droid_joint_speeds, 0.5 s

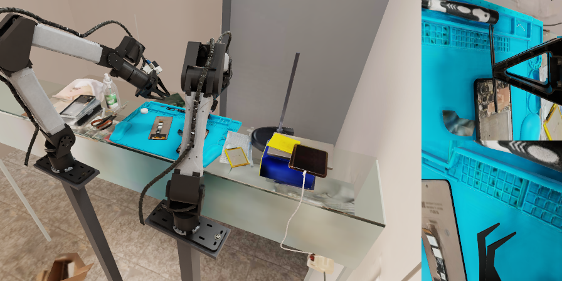R joints 16 131 106 -60 -37 2, 412 -5 71, -10 60 -79, 24 -76 -60, 12. L joints -12 82 52 -18 26 -38, 350 77 148, 49 -56 -67, 7 -74 67, 26. Camera -332 -470 591, 71 37 -60, 47 -88 1

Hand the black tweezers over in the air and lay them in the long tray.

[0.02, 0.00, 0.02, 0.02, -0.02, 0.18, 1.00, -0.03, 0.01, -0.02, 0.01, -0.02, -0.04, 0.73]
